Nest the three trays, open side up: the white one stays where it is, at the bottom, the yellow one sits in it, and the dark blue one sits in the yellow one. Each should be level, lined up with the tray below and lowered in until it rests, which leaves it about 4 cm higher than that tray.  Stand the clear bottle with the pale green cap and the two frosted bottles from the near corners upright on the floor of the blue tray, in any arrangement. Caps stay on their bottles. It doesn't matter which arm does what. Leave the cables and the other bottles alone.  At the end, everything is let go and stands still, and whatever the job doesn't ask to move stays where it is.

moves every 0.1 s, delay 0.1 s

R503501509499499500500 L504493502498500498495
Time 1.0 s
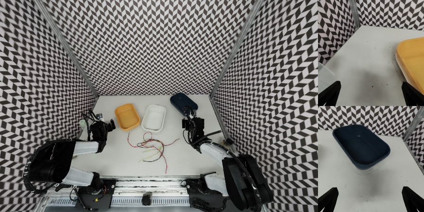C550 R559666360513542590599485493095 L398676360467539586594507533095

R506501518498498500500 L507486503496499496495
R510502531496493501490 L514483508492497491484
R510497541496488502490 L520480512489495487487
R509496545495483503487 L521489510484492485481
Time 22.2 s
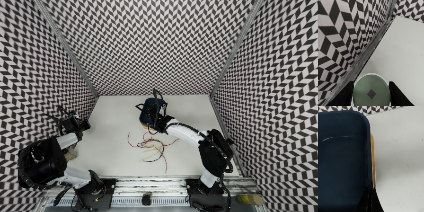C550 R507663361511568573598506479002 L359675357460558572587500549054

R503507501
R501503500500501499531 L500499501500500500460
R501501500500501500531 L500498501500500500460
R501502499500501499521 L500499501500500500460
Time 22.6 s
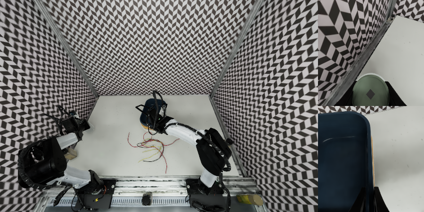C550 R507664361513567573597506477021 L359675357461558572587500549041

R501503498 L500499501500500500460
R501503498 L500499501500500500460
R502503498
R501489498 L499485501
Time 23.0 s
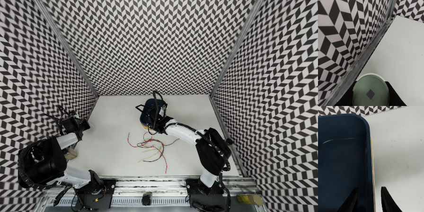C550 R508664362514566574597506476032 L359675357461558572587500549041

R501476498 L499472501
R501455498 L507456503500502500490
R500438499 L515442504502504501490
R508441494500499501500 L527448506502507501490
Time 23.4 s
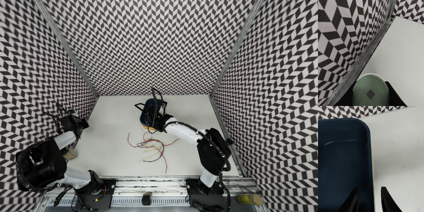C550 R507659362515567573597504476032 L360669357461559571588500548041

R518451488 L538462507501510500490
R519469486 L531483503498508499490
R524484485498497499505 L531488503497508499490
R530497485498496499505 L533481505499509500490
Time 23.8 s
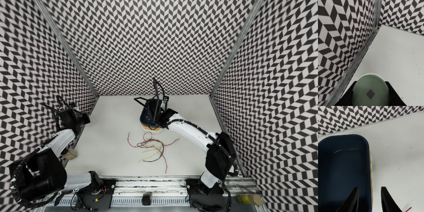C550 R510647360515566573597505476033 L369659360468558575592499540041

R526501486498495499500 L528476506502508501490
R524498487500495501500 L530470508504509501490
R521496488501494503500 L531469508503509501490
R517496489501494504500 L526474507503507501490
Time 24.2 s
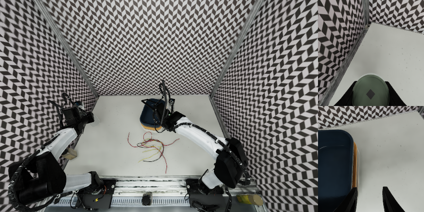C550 R520650356517568571597500476037 L378657362475559576595499532041

R520494489501494504508 L531472507503509501490
R521494488502494504508 L532472506503509501490
R517495490501495503500 L526474505502507501490
R519494489501495503500 L530471507503509501490
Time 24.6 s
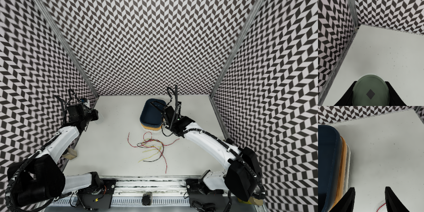C550 R529652352517568571597500477044 L388653365482559578597499522041

R521494488501495503500 L532470506503509501490
R518497488501495502500 L527474504503507501490
R520494487501496502507 L531473505503508501490
R521494488501495503507 L531472505502509501490
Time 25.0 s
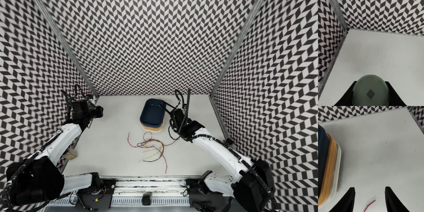C550 R538652348517568571597500477046 L398648368490559580599499513041

R517496490500496503500 L525474504503507501490
R520496488501496502500 L528473506503508500490
R520497486500496502500 L531477506501508500490
R517500487500496502500 L527480505501507500490
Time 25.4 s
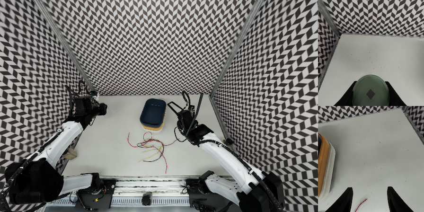C550 R546651345517568571597500476051 L406642370496558581600499505041

R520497487500497502507 L530480507501508500490
R521499485499496501507 L531483506500508500490
R517501487499497501500 L526486505500507501490
R520501485499497501500 L530482506500507501490
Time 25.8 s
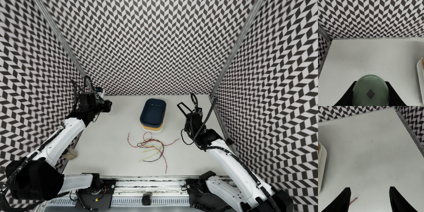C550 R556651341520568571596500473057 L416637373504557582600499496041

R521501484498497501500 L531481507500507501490
R518502486498497501500 L525483506500506500490
R519501485498498501507 L528483506501507500490
R520503484498498501507 L530484505500507500490
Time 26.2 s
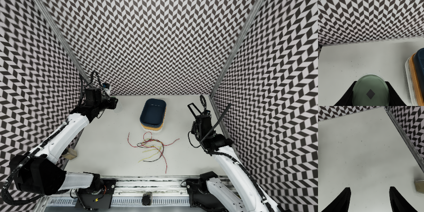C550 R565651337523568570595500469059 L426633376511557581599499487041

R516503487498498502500 L524485505500506500490
R519502485499499502500 L531484506501507500490
R520502485499499502500 L532485506500507501490
R528503481499502501507 L539484508500508501490
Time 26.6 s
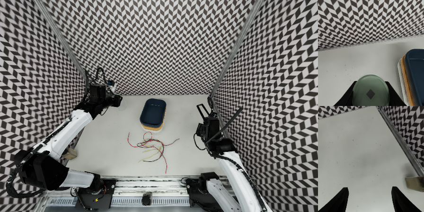C550 R573652333527569568593500464064 L435630378517557580598499480041

R530503481499503501507 L543484509500509500490
R528503482499503501506 L541487508500508500490
R527503483499503502500 L539489508500508500490
R527503483499503502500 L540491508500508500490
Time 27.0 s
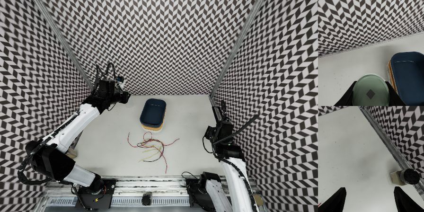C550 R587653326536569563588499452072 L449626382525557578595499470041

R527502484500503502500 L541491508500508500490
R527503485500502501506 L541492509501507500490
R527503486501502501506 L541493508501507500490
R525508489502503501500 L541494508501507500490
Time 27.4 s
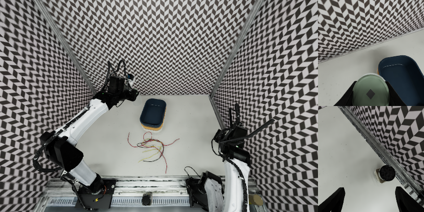C550 R600654319543571555580498440076 L463625386532557575592499461041

R524513492503504501500 L541494509501506500490
R515518499503500500500 L541493509501506500490
R509516505505498499500 L539494508500506500490
R502507510506495498500 L526495504500504500490
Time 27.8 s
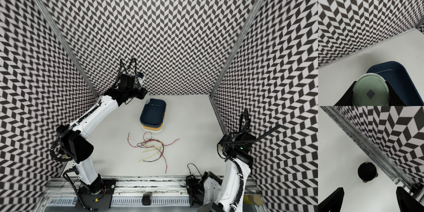C550 R609662313547574548573498432078 L477625389539557573589499454041

R501498511506495497500 L520500503500503501490
R500491511506495497500 L516503501
R500491510506495498500 L518503503500502500490
R499493509505495499500 L518503502501502500490
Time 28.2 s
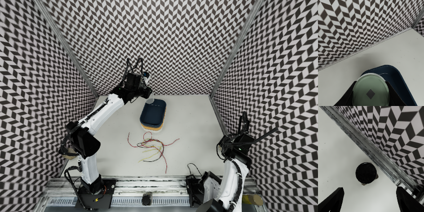C550 R609664313547573549573498432078 L484627391541557571587499451041

R498494508505495499500 L512500501
R498495507504496499500 L507499501
R498497504502497499500 L504497502
R499497502 L504499502
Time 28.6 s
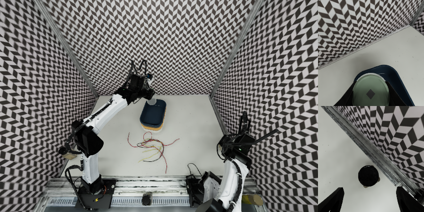C550 R609663315547571552575499434078 L488629391542559569586499449041

R499498501 L505503502
L505507502502500500490
L505507501
L504503502
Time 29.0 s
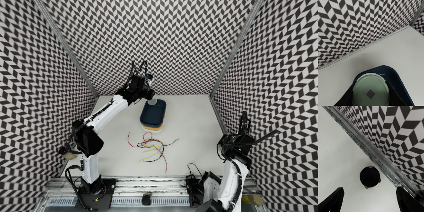C550 R609662315546570554576499435078 L488631392542558570586499449041

L503502501
L503501501
L502502501
L502501501
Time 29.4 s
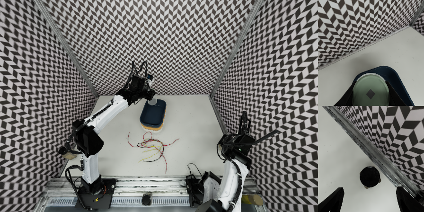C550 R609662315546570554576499435078 L489631392542558570586499449041

L502501501
L502501500
hold
hold
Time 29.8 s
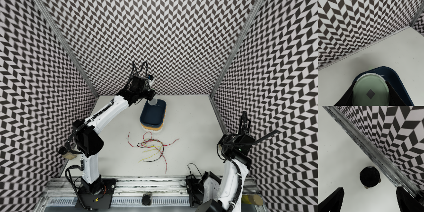C550 R609662315546570554576499435078 L489631392542557570586500449041

hold
hold
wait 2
R502504502 L498507500
R503509504 L498515501
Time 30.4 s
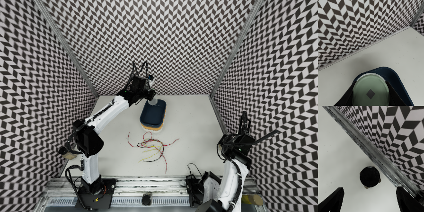C550 R609662315546570554576499435078 L489632392542557571586500449041

R505515507 L497525501
R507521509 L497524502
R508522511 L497522503503500498490
R509519513 L498517504504500497490
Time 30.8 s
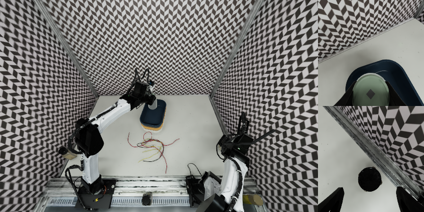C550 R610667317545572553576499435078 L489645391541561568586500449041

R509514512503500499500 L500510505505501496490
R509511511503500498500 L501505505505501496490
R508508509503501498500 L501499505505501496490
R506507508 L500497505504500497490
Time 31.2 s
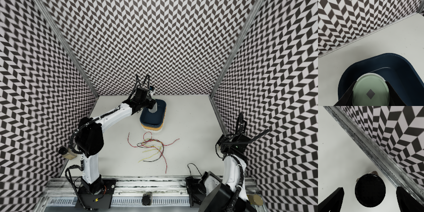C550 R612673319545572553577499436078 L489653391541560569586500449041

R505505506 L499495503503500497490
R503503504 L499495502
R502502502501501500477 L498495502
R500503501501501500477 L498495501
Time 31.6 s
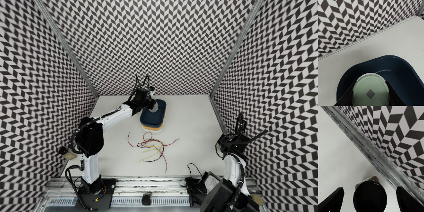C550 R613674321546571554577499436073 L489654392542558570586500449041

R500504500500501501487 L498495501
R500504500 L498495501
R500503500 L498495501
R500502500 L498495501
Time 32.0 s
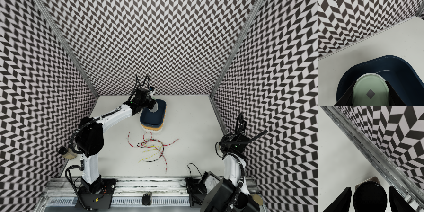C550 R613674321546571554576500435055 L489654392542557570586500449041

R500501500500500500460 L498495500500500499522
R500501500500500500460 L500495500500501499522
R500501499500500500462 L501495499500501499520
R500501499500500500461 L501495499
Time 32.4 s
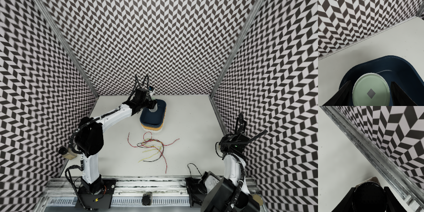C550 R613674321546570554576500435040 L489654392542557570586500449061

R500501499500500500461 L500496499
L500496500
R499488499 L497483496
R499474499 L495471492
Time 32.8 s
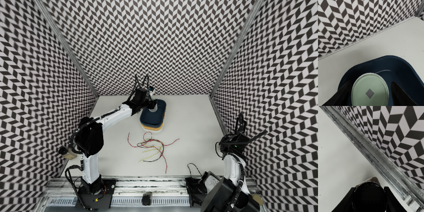C550 R614674321546570554576500435040 L489653392543557570585499448061

R491458502499497500490 L492453487
R486443508501493499490 L490438484
R476444515503489498490 L485439481501499500500
R468457516502486498490 L480451477
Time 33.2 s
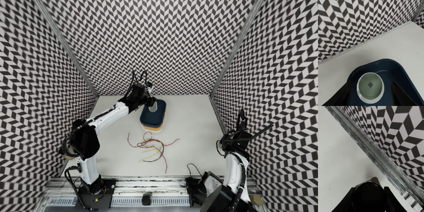C550 R610665322544571555578500438040 L487640389544555571585499448061

R471475511500488500490 L482476480497499503500
R471478511499488500490 L477498481495497503500
R471472514501487499490 L473512480495497503500
R477469514504489498490 L476517483495497503500
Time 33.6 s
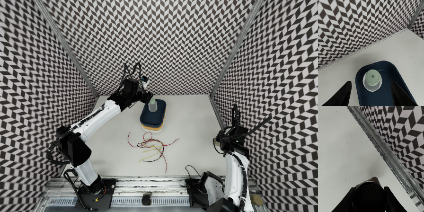C550 R600661326534574558586500450040 L482628384543554573586499449061

R475466516505488498490 L473516482497496503500
R472466516505487498490 L474513483499496501500
R476468515505488498490 L478513485499497501500
R473467517505487498490 L476509487500496501500
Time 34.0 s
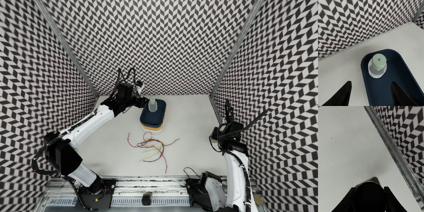C550 R591656330526574563593500462040 L473632377540557572588499452061

R471467517504487498490 L474507487501496500500
R476470515504489498490 L479509488500496501500
R473469516504488499490 L476510486500496501500
R473469516504488499490 L475510486500496500500
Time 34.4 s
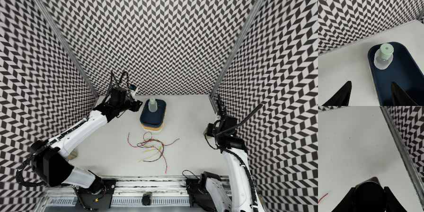C550 R582651334517573566597500476040 L465633372537557574590499456061

R478471514504490499490 L478513487499496501500
R473469516504488499490 L476511486499495501505
R470468516504488499490 L476511485500495501505
R475471514504489499490 L478513487499496501500
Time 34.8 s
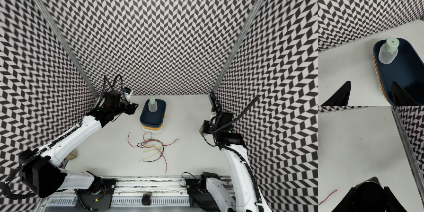C550 R574647338509573567599500487040 L458635367534556575591499459064

R472469515505489499490 L474513487499495501500
R471469516504489500490 L473513486499494501500
R476470514504491500490 L479515487499495501500
R472468516505490500490 L477514486499495501500
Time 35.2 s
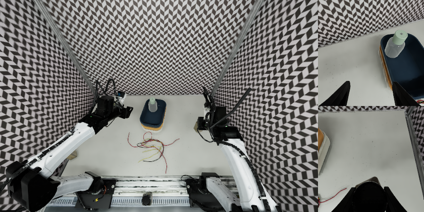C550 R564643342501574568600500499040 L449637362530556577593499464065

R471468515505489500490 L475514485499494501500
R475471513504491500490 L477515488498495501500
R472469515505490500490 L476514486498494501500
R469469515504490501490 L474516484498493501500
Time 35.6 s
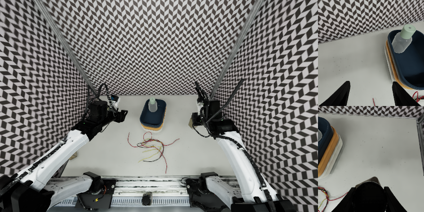C550 R556638346494573568600500510040 L441638357526555579595499470065

R474471513504491501490 L479518486497495501500
R471471515505491501490 L475517484497494502500
R469471514504491501490 L473518483496493502500
R474473512504492501490 L478520485495494502500
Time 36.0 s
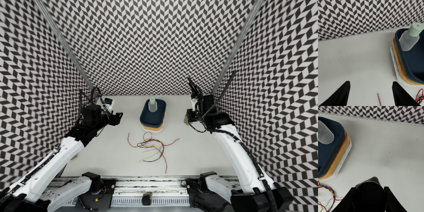C550 R547634350487573567598500519040 L433639352521554582597499476065

R470473514505491501490 L476521483495493501505
R469474515505491501490 L473523481495492501505
R475475513505493501490 L477524484494493501500
R470475514505492501490 L476522482494492501500
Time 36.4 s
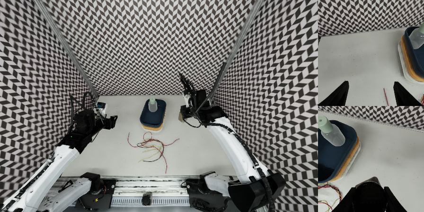C550 R537632355481574565596500527040 L425640347514553584599499484070

R469475515505492501490 L474522481494492501500
R461474519505491501490 L466527476493489501500
R458476520505490502490 L464527473493487501500
R459479520504491501490 L466527473493487500500
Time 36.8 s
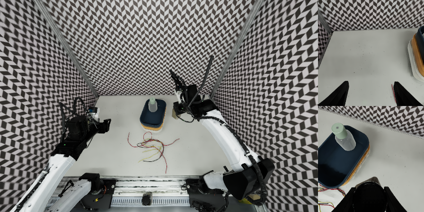C550 R527629359476573563593500536040 L415642341504552585600499495070

R460480519504492501490 L466528474492487500500
R459480519505492502490 L465529474492485500500
R460481518505492502490 L466529474492485499500
R461482519505493502490 L467529473492485499500
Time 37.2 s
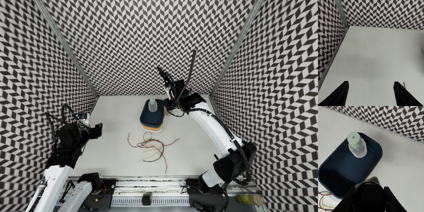C550 R513629365470574561590500544040 L403645334490551585599499512070

R459481520505493502490 L465527473492484499500
R460487519504493502490 L466527474492483498505
R462494517504494502490 L467526474492483498505
R474502512504495502490 L467526474492483497500
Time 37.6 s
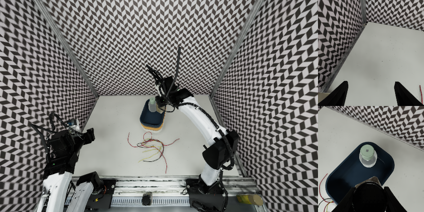C550 R500630372466573559586500550040 L391647325473551581595499532073

R483506508504497502490 L466524473493482497500
R490496507506498503490 L466522473494481497500
R493490507506498503490 L468523474493482496500
R493484506507498503490 L468521474494482496500
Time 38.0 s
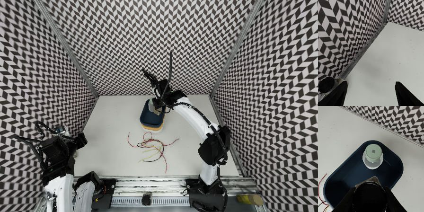C550 R496636373465575556585500552040 L378649317456551574585499552074

R493483506507499503490 L467519474494481496500
R494484505506499503490 L466519475495482496500
R495485504505499503490 L468518477495483496500
R497486503504499502490 L476516485496488496500
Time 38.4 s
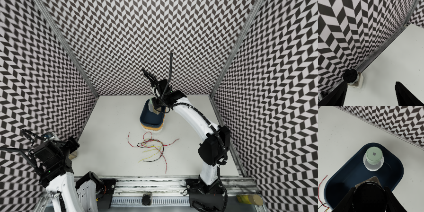C550 R495635374464573558585500552040 L367651308441553561572499570074

R498488503504499502490 L481518490497491497500
R498489502503499501490 L483519491498492498500
R499490501503499501490 L483521490498492498500
R499491500 L485519491498493498500
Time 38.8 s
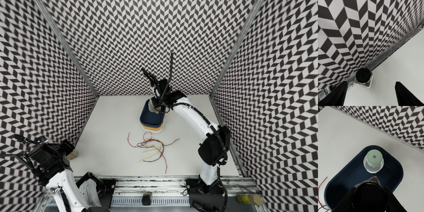C550 R495634374464572559585500553040 L361653303435554553563499577074

R499492500 L489514496498496498500
R500493500 L493515498498497498500
R500494499 L495517499498498498500
R500497499 L496520499498498498500
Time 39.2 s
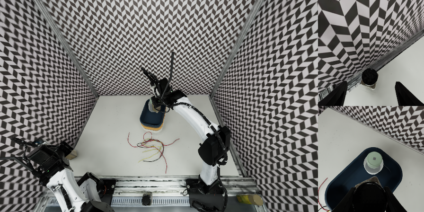C550 R494633375463571560585499553040 L358655302433554550560499580074

R500498499 L496520498498498498500
R501498499 L496519498498498498500
R501498499 L496518497498498498500
R501498499 L496515498498498498500
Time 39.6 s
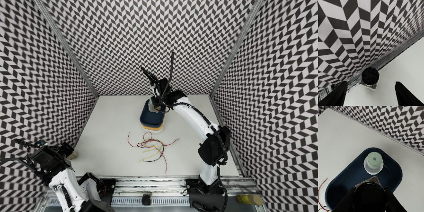C550 R494633375463571560585499553040 L357658302432554550559499581074

R501498499 L497513498497499497500
R501498499 L498511499497499497500
R501498499 L499511499497499497500
R501498499 L499510500498499498500
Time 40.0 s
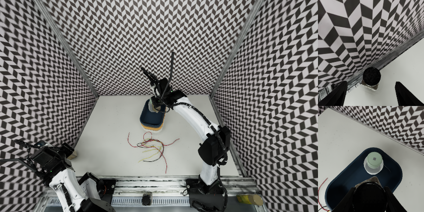C550 R494633375463571560585499553040 L356660301432554549558499581074

R500498499 L499510499498499498500
L499509499
L500507499
L500504499
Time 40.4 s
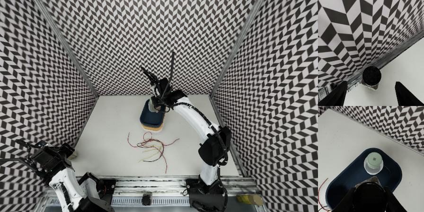C550 R494632375463571560585499553040 L356661301433556549558499581074

hold
hold
hold
hold
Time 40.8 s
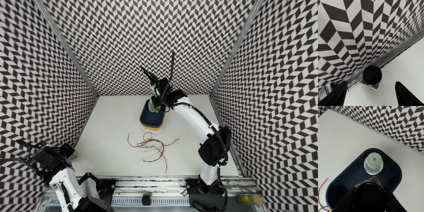C550 R494632375463570560585499553040 L356662301433556548558500582074

R500502499
R501509497 L498505502
R502517496 L496509504
R502529495 L493515507500501500500
R501538497 L491517510
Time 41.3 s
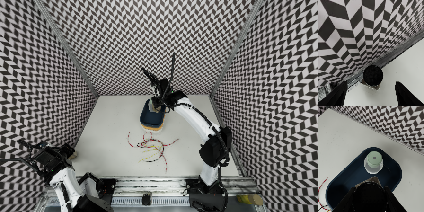C550 R495634373463571560585499553040 L355664301433557547557500582074

R499542501 L489515512
R497541504 L488511513502502503500
R496534505502500502490 L488506512502502503500
R496527506503500503490 L489502511503501504500
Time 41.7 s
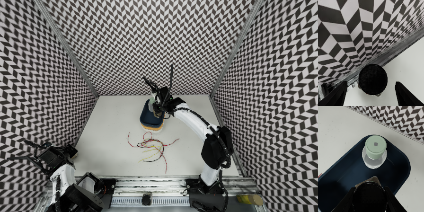C550 R496646372464573558585499553040 L353674303436561546558500582074

R496519505503500503490 L490500510503501504500
R497515504502500502490 L493501508503501503500
R498511504 L495499506502501503500
R499509503 L497497505502501502500
